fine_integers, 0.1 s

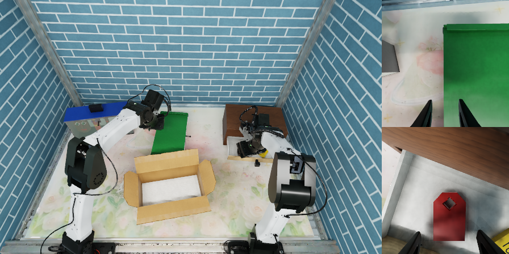R 394 -323 71, 33 9 -94, 27 -96 0, 65. L 493 92 140, 52 -4 -85, -8 -100 1, 32. Camera -132 -48 875, 64 -2 -77, -1 -100 2
39416,-32318,7108,-30171,-4203,-5389,6537,49333,9213,14026,29974,-1116,8429,3212

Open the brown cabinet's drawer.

39339,-32412,6672,-30226,-4012,-5332,6578,49326,9209,14042,29972,-1118,8430,3166
